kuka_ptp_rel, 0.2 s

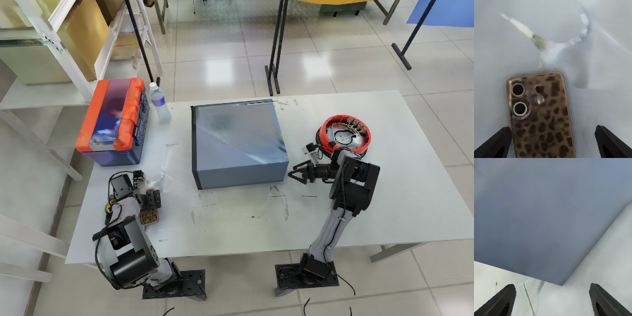R joints -26 124 80 -61 -64 -68, 383 -244 71, 31 86 -41, 65 -50 -57, 75. L joints 26 86 43 -20 12 18, 305 351 44, 48 2 -88, 9 -100 2, 85. Camera -106 10 956, 54 -2 -84, -6 -100 -1

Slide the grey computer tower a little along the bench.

R: PTP_REL {A1 -0.10, A2 -0.01, A3 -0.20, A4 -0.37, A5 -0.02, A6 0.05}
R: GRIP(75.1)
L: PTP_REL {A1 0.09, A2 -0.37, A3 0.76, A4 -1.34, A5 5.37, A6 6.14}
L: GRIP(78.2)
